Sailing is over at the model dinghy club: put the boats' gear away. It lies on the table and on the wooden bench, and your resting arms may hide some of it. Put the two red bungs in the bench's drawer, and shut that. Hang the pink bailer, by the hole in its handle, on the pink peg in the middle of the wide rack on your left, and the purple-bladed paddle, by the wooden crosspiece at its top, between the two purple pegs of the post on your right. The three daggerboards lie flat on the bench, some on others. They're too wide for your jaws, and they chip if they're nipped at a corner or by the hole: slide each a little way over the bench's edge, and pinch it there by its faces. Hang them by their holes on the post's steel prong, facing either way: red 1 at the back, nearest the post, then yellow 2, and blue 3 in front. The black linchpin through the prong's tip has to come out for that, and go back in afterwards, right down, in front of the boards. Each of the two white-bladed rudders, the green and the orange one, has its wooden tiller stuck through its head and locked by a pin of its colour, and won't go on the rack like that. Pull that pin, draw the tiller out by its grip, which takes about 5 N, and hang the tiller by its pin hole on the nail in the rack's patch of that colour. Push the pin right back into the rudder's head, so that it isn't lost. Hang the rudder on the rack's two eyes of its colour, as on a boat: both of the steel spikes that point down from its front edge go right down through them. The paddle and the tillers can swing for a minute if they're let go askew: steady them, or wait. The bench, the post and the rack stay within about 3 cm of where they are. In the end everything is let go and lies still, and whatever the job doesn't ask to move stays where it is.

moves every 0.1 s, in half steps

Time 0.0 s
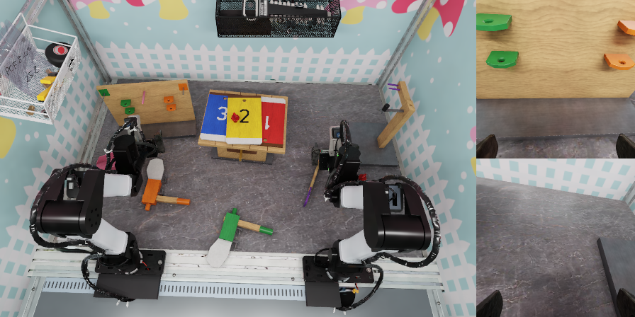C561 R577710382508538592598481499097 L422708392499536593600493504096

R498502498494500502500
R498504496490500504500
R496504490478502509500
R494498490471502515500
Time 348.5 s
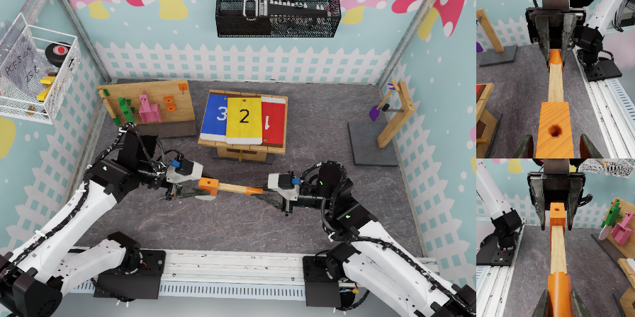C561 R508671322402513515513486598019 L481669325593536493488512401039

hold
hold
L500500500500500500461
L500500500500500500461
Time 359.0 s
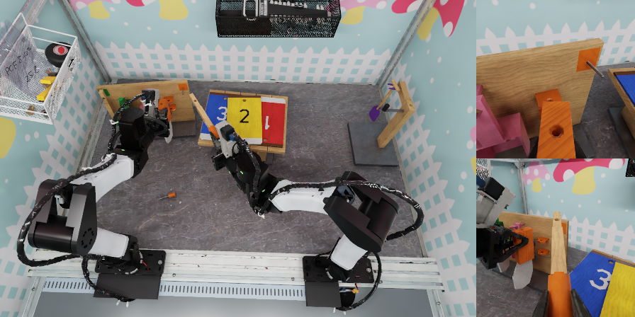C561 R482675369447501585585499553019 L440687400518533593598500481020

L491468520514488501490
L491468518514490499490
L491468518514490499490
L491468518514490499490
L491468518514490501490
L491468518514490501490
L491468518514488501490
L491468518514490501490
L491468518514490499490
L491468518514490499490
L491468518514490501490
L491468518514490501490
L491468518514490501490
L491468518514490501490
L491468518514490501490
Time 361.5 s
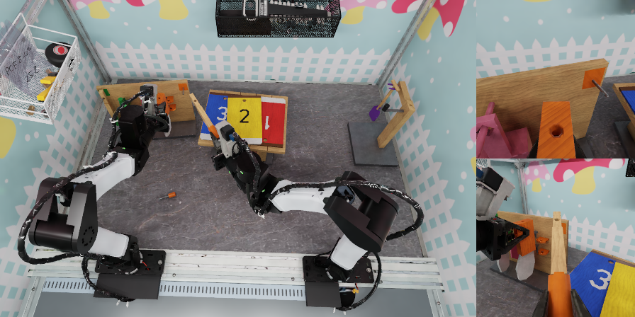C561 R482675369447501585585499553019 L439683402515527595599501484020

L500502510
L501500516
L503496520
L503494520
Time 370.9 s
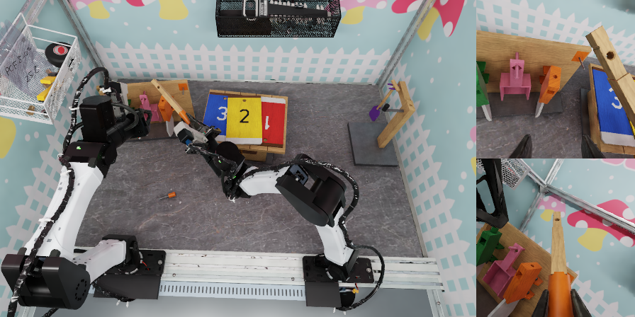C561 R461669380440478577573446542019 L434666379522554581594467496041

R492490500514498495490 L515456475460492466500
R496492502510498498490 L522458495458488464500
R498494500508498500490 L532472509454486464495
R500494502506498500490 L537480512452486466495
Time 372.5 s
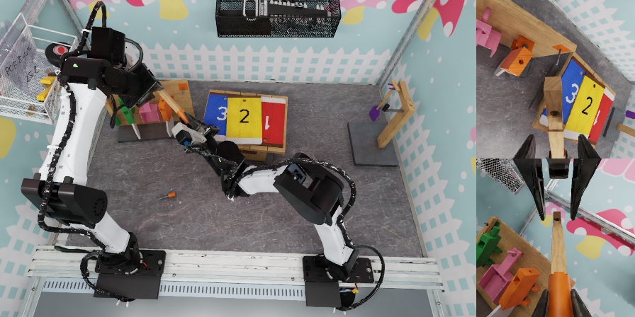C561 R460668380438475574572443540019 L445654390533579551574445538035

L505490484
L503488486
L503486488
L503486488
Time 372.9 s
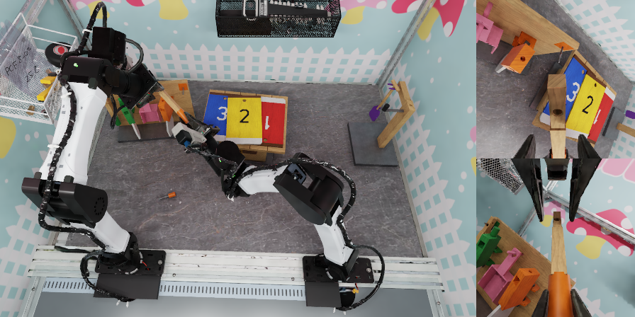C561 R460668380438475574572443540019 L445654389533580550573445540035

L504486490
L504486490
L504486490
L504486490
L504486490
L504486490
L504486490
L504486490
L502486492
L502486494
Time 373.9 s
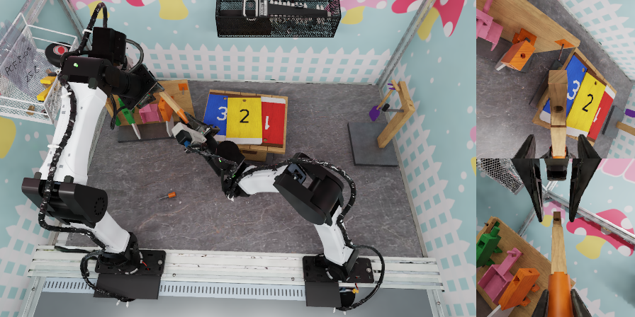C561 R460668380438475574572443540019 L445654388533580549573445540035

L500486494
L500486496
L500486496
L500486496
L500486496
L500486496
L500486496
L500486496
L500486496
L500486496
L500488496
L500490496
L500490496
L500490496
L500490496
L502496498
L504500500
L508510506
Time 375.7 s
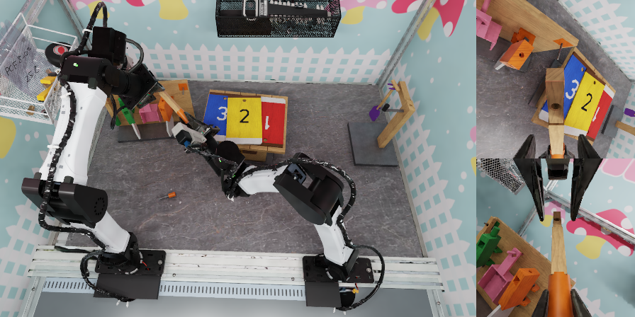C561 R460668380438475574572443540019 L446654388534580549573445540035

L510518510502500498500
L511522514
L507512512
L505508514
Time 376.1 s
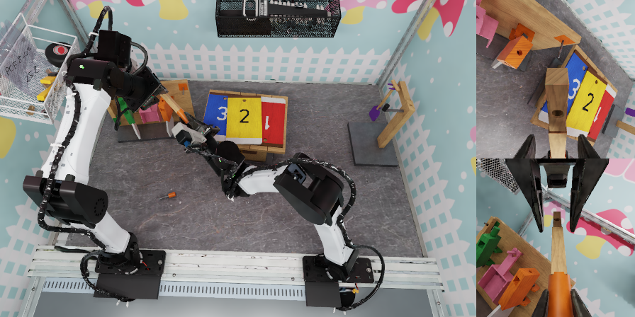C561 R460668380438475574572443540019 L447657389534580549573444540035

L505510514
L507516516
L505516514
L505514514
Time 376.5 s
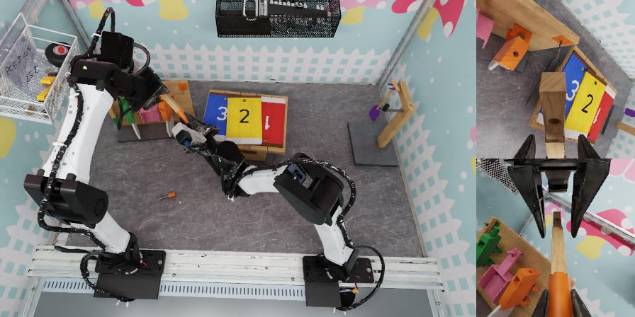C561 R460668380438475574572443540019 L448658390535580549573444540035

L503514514
L501512512
L500510510
L498508510
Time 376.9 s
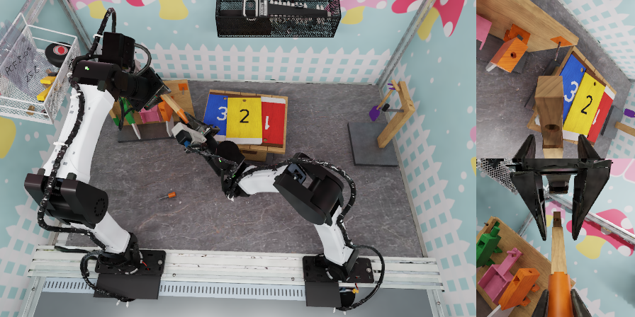C561 R460668380438475574572443540019 L449658391535579549572443539035

L498510508
L498510508
L498510508
L498510508
L498510506
L498510506
L498510508
L498510508
L498510508
L498510508
L498510508
L498510506
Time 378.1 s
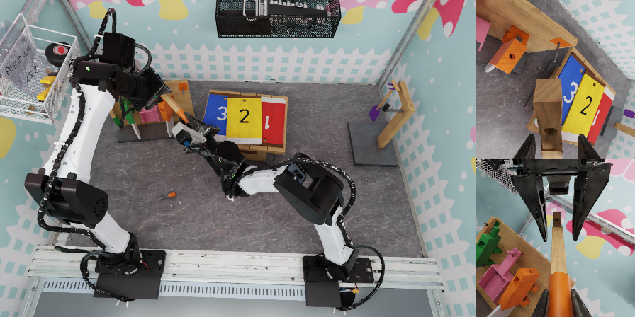C561 R460668380438475574572443540019 L449659391535579550572443539035

L498508504
L498504502
hold
hold
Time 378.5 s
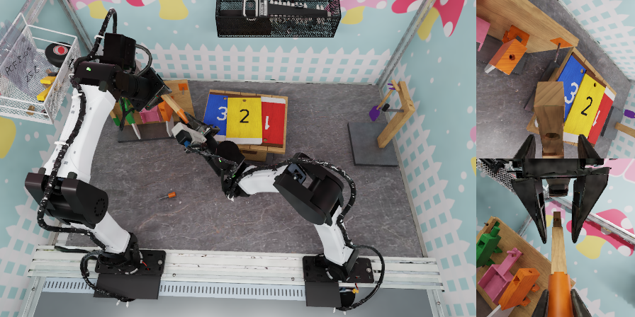C561 R460668380438475574572443540019 L449659391535579550572443539035

L498502502500500500464
L498502502500500500464
L498502502500500500485
L498500502500500500487
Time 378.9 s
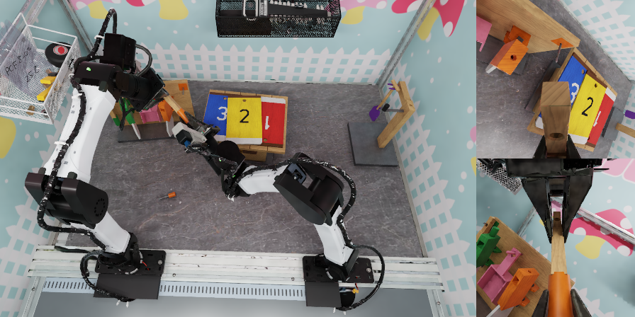C561 R460668380438474574572443539019 L449660391535579550572443540013

L498500502500500500487
L498500502500500500487
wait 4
R500500500500500500520
R500500500500500500520
R500500500500500500517
hold
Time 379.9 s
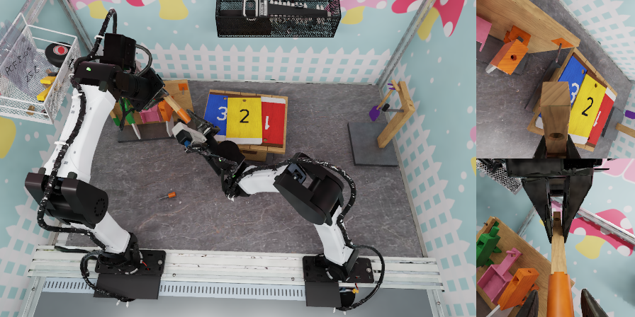C561 R460668380438474574572443539037 L449660391535579550572444540013

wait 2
R506504494
R511506487
R527508471
R542498458
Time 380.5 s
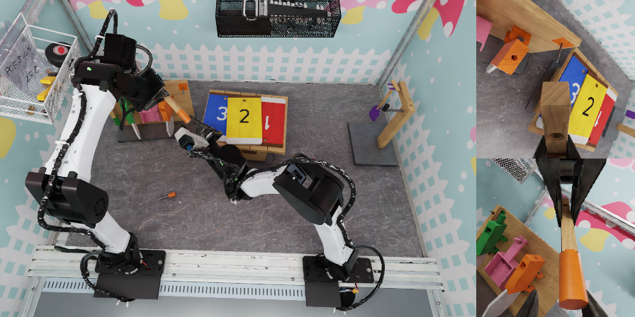C561 R463675378438480575569441541037 L449660391535580549573444540013

R562482451498506508500
R574466449496508510500 L502496502
R568446457499510514500 L502496502
R575444469495514516500
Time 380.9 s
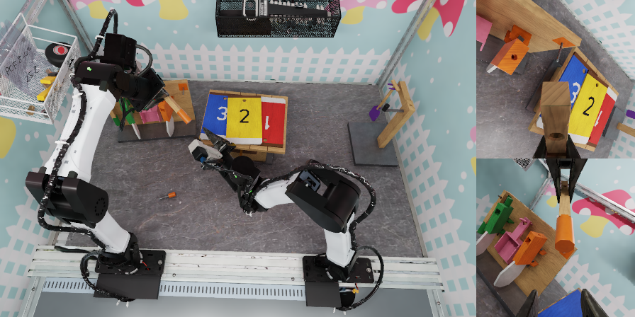C561 R473677371439485577568441543037 L449660391535580549573444540013

R581456476491516514500
R591472478484518511500
R569478487486516509500
R572484491484516507500
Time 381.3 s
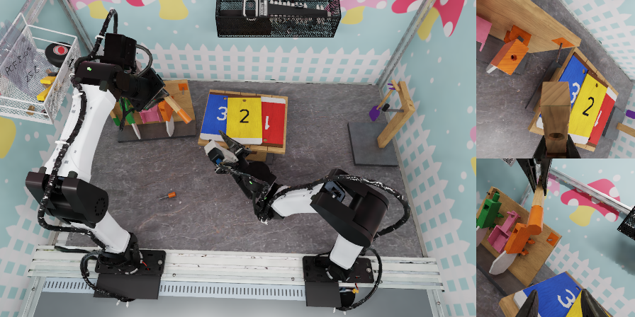C561 R484675366444488582573446542037 L449660391535580549573444539014

R578494490480518503500
R587500486478518501500
R580492490482518503500
R566496493484516503500
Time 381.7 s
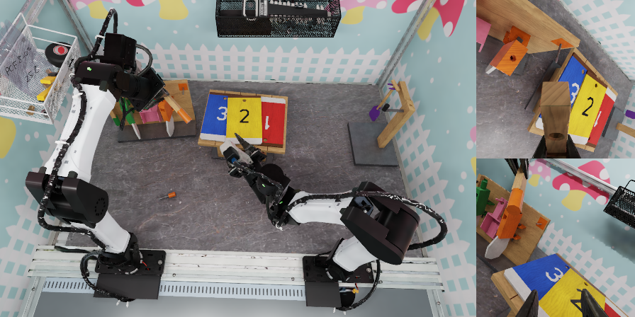C561 R495674363449495586576450542037 L449660392535579550573444539014

R542502498488512501500 L500502500504500504490
R526504501492510500500 L500506502508502508490
R514498503496508502500 L500516504517504517490
R512492503498506504500 L500524502523508527490
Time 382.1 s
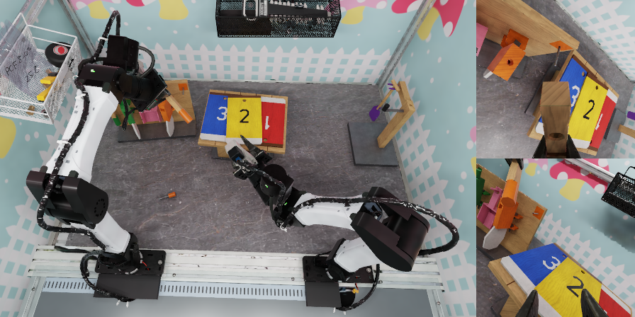C561 R498676363452500588576450542037 L450663393534579551575445537014

R510488502500504504500 L500522502532510535490
R510486502 L496514508540510540490
R510486502500504504500 L495510516546508544490
R510484502502504504500 L493512520548508546490
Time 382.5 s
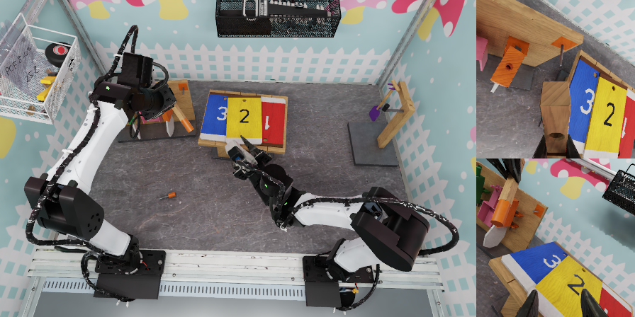C561 R498677363452501588576450542037 L452669392525576560585454524014

R510482502502504504500 L489512525548506546490
R510480502502504506500 L487510525550504546490
R510480502502504506500 L489508527550500546490
R510480502502504506500 L491506526552500546490
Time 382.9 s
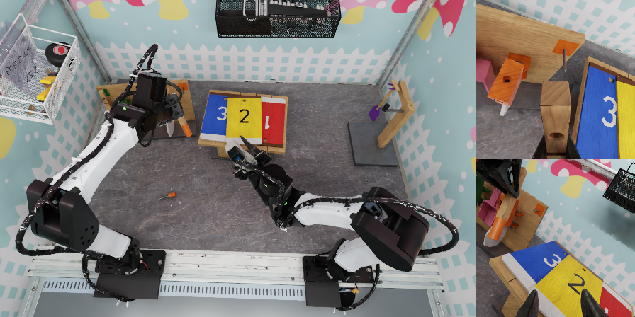C561 R498677363452502588576451543037 L453677393513568572594469512014

R510480502502504506500 L495512530552496546490
R510480502502504506500 L497520532554494544490
R510480502504504506500 L502526534552492542490
R510480502504504506500 L504526536548490536490
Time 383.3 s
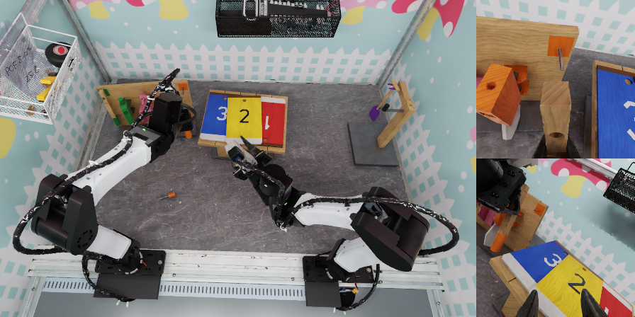C561 R498677363452502588576451543037 L455685396503555584599487505014

R510478502504504506500 L502522536541488530490
R510478502504504506500 L498516534533488525490
R508478502504504506500 L493508530529488519490
R508478502504504506500 L493502528523490515490
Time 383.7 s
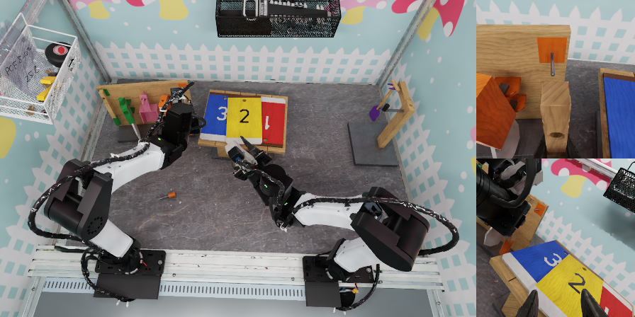C561 R498677363452502588576451543037 L457690401495543590600497506014

R510478502504504506500 L493504518517492511490
R510478502504504506500 L491506514510494510490
R510478502504504506500 L491506512508494508490
R508478502504504506500 L489508513504494506490
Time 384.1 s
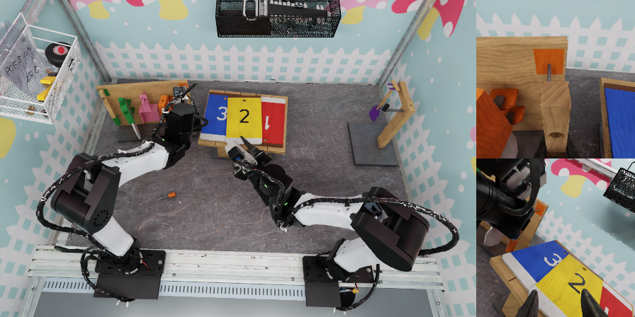C561 R498677363452502588576451543037 L458690404494538592600499507014

R508478502504504506500 L487510513502494506490
R508478502504504506500 L489506513502494506490
R508478502504504506500 L491498516504496504490
R508478502504504506500 L489494515504496504490
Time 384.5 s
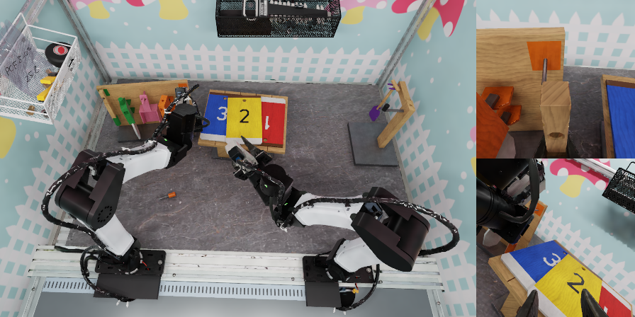C561 R499677363453502588576451542037 L458692405494538592600500507014

R506480502504502506500 L488492511504496504490
R506482502 L488492507504496504490
R504484502 L488494507502496504490
R504484500 L488494507502496502490
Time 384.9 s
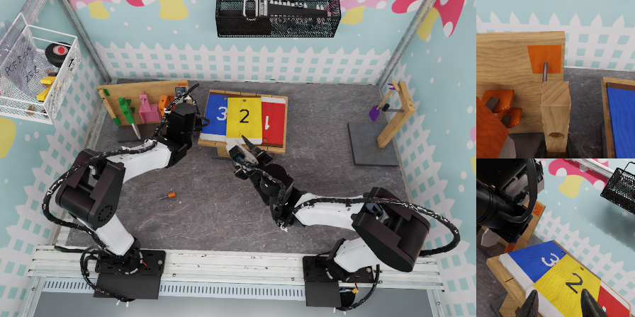C561 R499677363453501588576451542037 L458692406493538592600500507014

R504482500 L488494507
R504484500 L488498505
R504484500 L488498505
R502484500 L490498504
R502484500 L490498504
R504484500 L490498504
R504484500 L488500505
R502484500 L488500503
R502484500 L490500502
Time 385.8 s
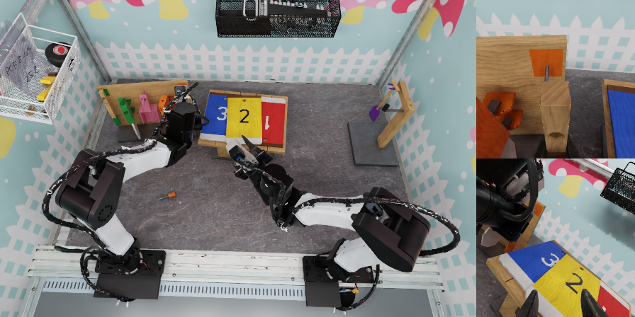C561 R499677364453501588577451541037 L458692406493538592600500507014

R502482500 L492500502
R502484500 L492500502
R502484500 L492500502
R502484500 L492500502
R504484500 L492500502
R504484500 L492498502
R502484500 L494498502
R502486500 L496498502
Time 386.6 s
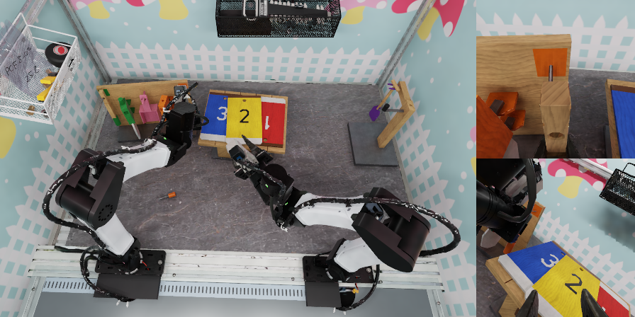C561 R499676364453501588577451541037 L457692406492538592600501508014

R502486500
R502486500
R502486500
R502486500
R502486500
R502488500
R502492500
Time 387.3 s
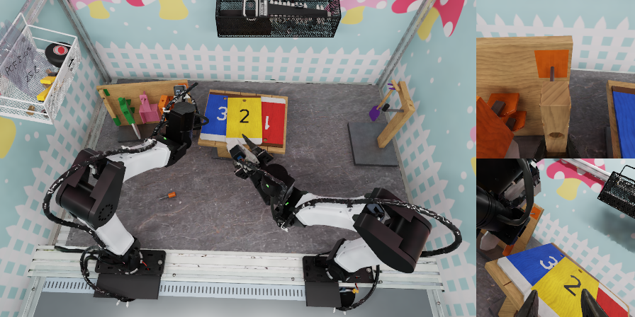C561 R499675363453499588577452541037 L457692407492537592600501509014

R500496500
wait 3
L500500500
L498500502502498500490
L496498506
L496498508
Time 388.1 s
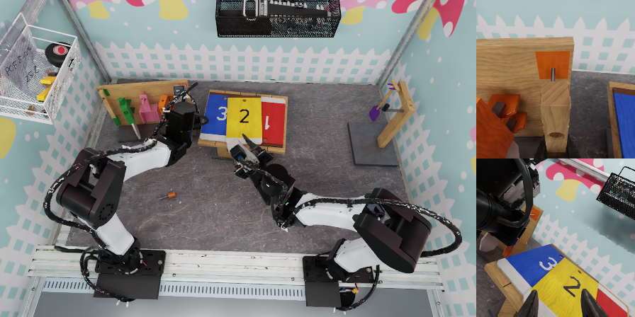C561 R499675363453499588578452541037 L456692407491537593600501509014

L496498508
L498498506
hold
hold
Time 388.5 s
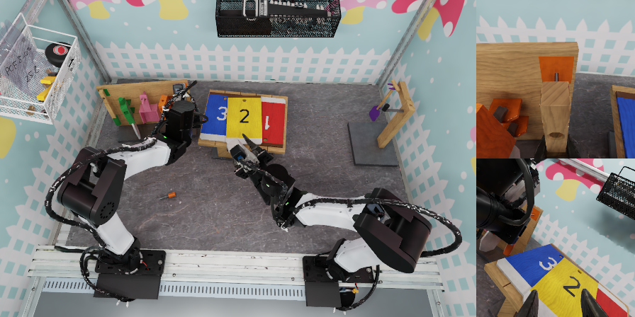C561 R499675363453499588578452540037 L456691408490536593599501510014

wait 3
L502500502
L500500506
L500500510
L501502512
L503502512
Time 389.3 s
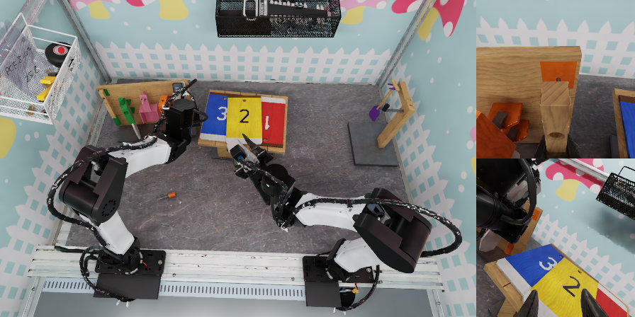C561 R499675363453499588578452540037 L455691410489536593599501511014

L503502512
L503502512
L503502514
L501500516
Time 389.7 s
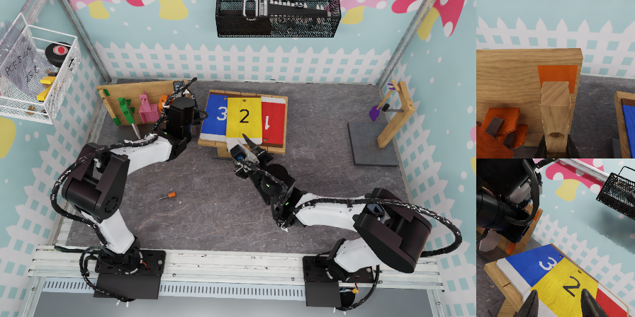C561 R499675363453499588578452540037 L455692412489536593599501511014

L501500516
L501500518
L503500514
L503500514
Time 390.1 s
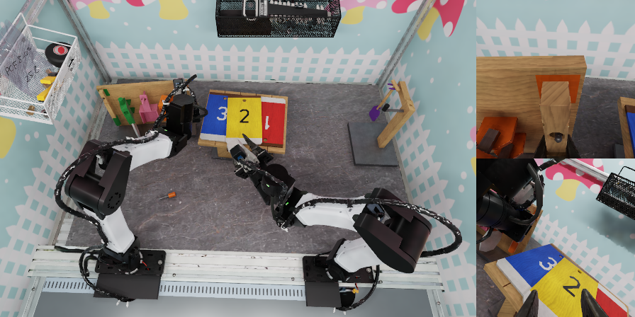C561 R499675363453499588578452540037 L455692414489536593599501511014

L503502512
L503502512
L502502508
L504502504
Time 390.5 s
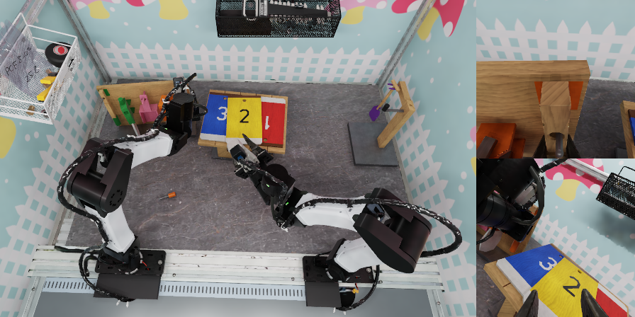C561 R499675363453499588578452540037 L455692416489536593599501511014

L504500502
L504500502
L504500502
L504500502
L504500500
L504500500
L504500500
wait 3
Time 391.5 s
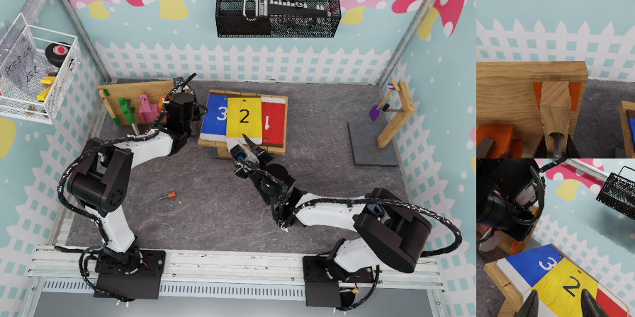C561 R499675363453499588578452540037 L455692416490536593599501510014

hold
hold
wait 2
L500500500500498500516
L500500500500498500516
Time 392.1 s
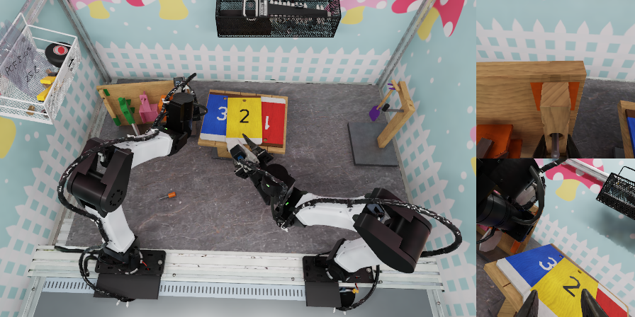C561 R499675363453499588578452540037 L455692416491536593600501510021

L500500500500498500514
hold
L500504498
L498504498
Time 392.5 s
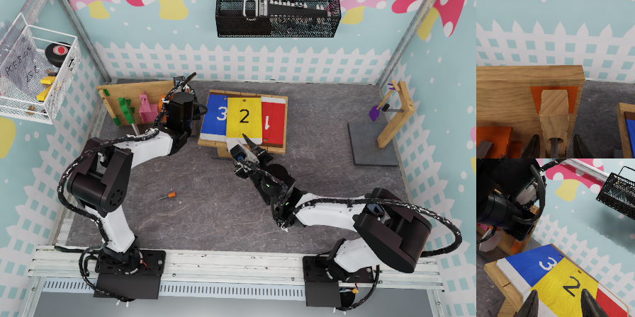C561 R499675363453499588578452540037 L455692416491536593600501510028

L500502490
L501500484
L504492464
L504486448
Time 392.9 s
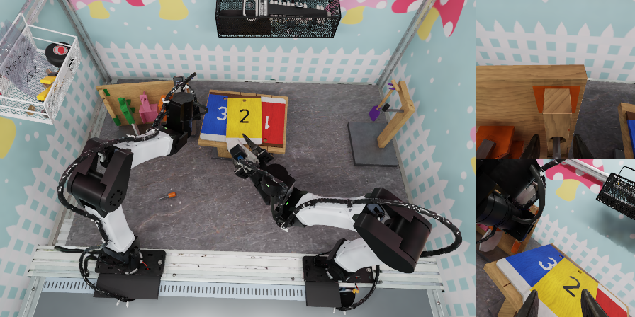C561 R499675363453499588578452540037 L455692415490536593599501510028

L503484428496504502500
L502482420492508504500
L496498418484514509500
L494518420477522515500
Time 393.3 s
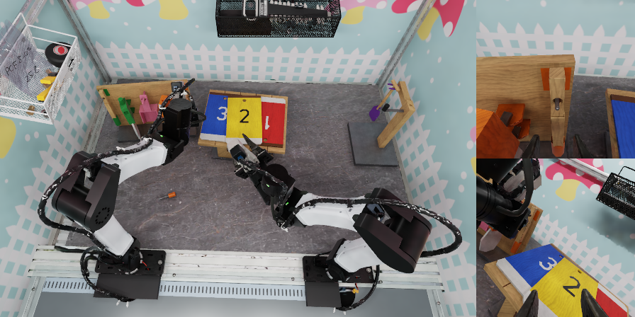C561 R499675363453499588578452540037 L455687406493536593600502507028

L492542418469532521500
L492554418463538526500
L494560416461544526500
L490560416459544526500
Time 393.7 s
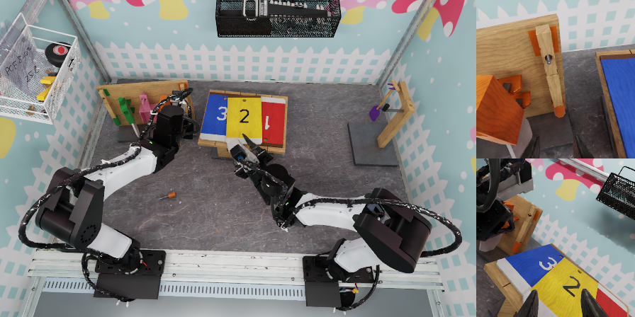C561 R499675363453499588578452540037 L454691396504548588599511489028

L490562414459544528506
L492562412457546528506
L490566408457546528500
L488566406457546528500
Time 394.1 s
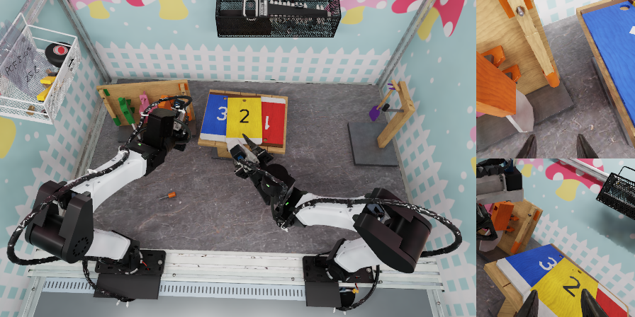C561 R499675363453499588578452540037 L452696387513562577593520469034

L488568402457546528500
L490566402455548526500
L487566400455548526500
L485562401457546526500
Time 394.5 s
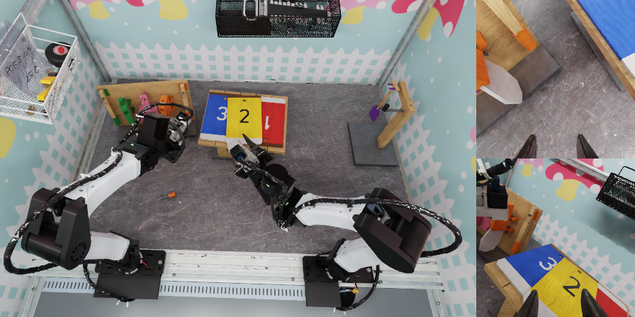C561 R499675363453499588578452540037 L450704377518576562582524447034

L487554400459546524505
L487548400459546524505
L486546403459546522500
L486542405459546522500
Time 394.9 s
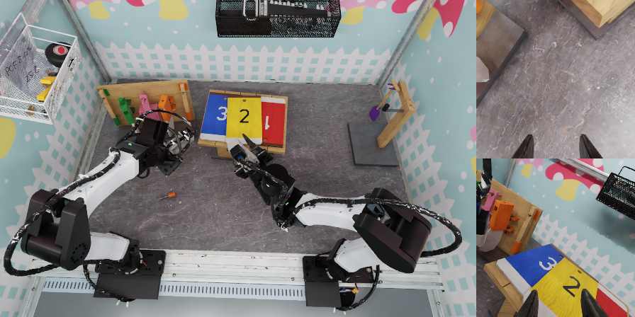C561 R499675363453499588578452540037 L448710366519588544566522428038

L486540407459546522500
L486542405459546522500
L486544407459542522500
L486540411461538520500
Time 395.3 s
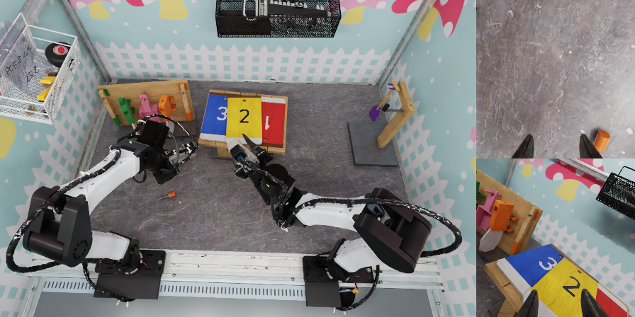C561 R499675363453499588578452540037 L445715357515595527548517414038

L490534418465534516500
L493522436472524511500
L495518442476520509500
L496516446478518507500
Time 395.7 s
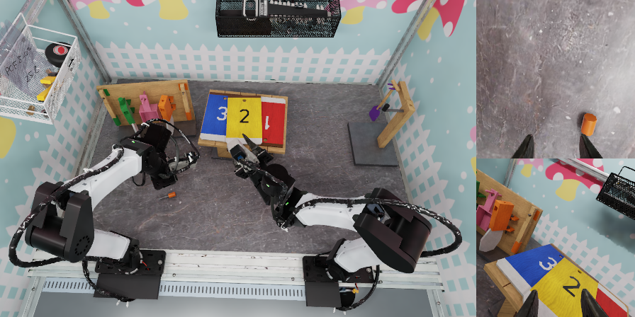C561 R499675363453499588578452540037 L444718352512598518538512408038

L494516448478518509500
L494516448476516509500
L494516446476516509500
L494512452480512507500
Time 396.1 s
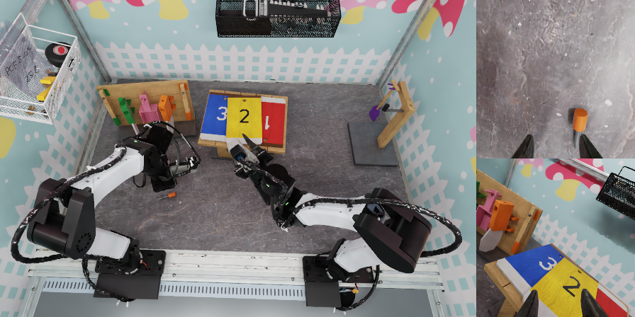C561 R499675363453499588578452540037 L444720349510599512532508406038

L494510454482512507500
L492512454480512507500
L492510456482510507500
L492510458482506507500
